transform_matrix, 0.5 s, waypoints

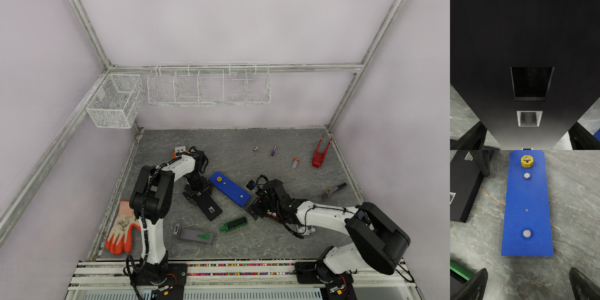R 267 -59 48, 47 53 -71, 76 -65 1, 89. L 299 165 17, -20 -17 -97, 63 -78 1, 85. Camera -118 54 881, 63 0 -78, -1 -100 -1
right matrix: 0.457 0.757 0.466 0.267 0.541 -0.653 0.531 -0.059 0.706 0.009 -0.708 0.048; gripper: 0.089
left matrix: 0.750 0.630 -0.199 0.299 0.607 -0.776 -0.171 0.165 -0.262 0.007 -0.965 0.017; gripper: 0.085

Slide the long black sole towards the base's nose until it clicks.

right matrix: 0.457 0.757 0.466 0.267 0.540 -0.653 0.531 -0.059 0.706 0.009 -0.708 0.048; gripper: 0.091
left matrix: 0.752 0.628 -0.200 0.299 0.607 -0.778 -0.162 0.165 -0.258 0.000 -0.966 0.020; gripper: 0.028
